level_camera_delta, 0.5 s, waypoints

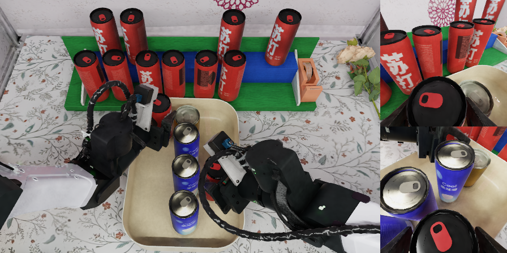R 62 577 237, -57 64 51, 67 0 74, 76. L -66 579 393, 43 27 86, 90 0 -44, 66. Camera 700, 1 86 52, 100 -1 0

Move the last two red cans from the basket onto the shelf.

R500500500500500500460 L500500500500500500460
